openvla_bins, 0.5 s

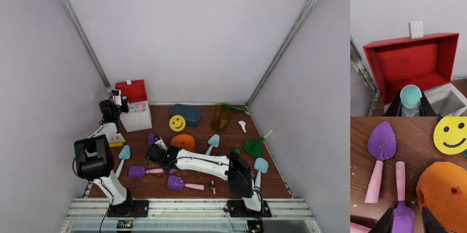R -51 206 730, -6 3 100, 88 -46 7, 37. L -331 -111 822, 11 -68 73, 99 10 -5, 25. Camera 800, -1 -64 -77

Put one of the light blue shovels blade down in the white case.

128 128 128 128 128 128 103 128 135 138 129 129 128 0
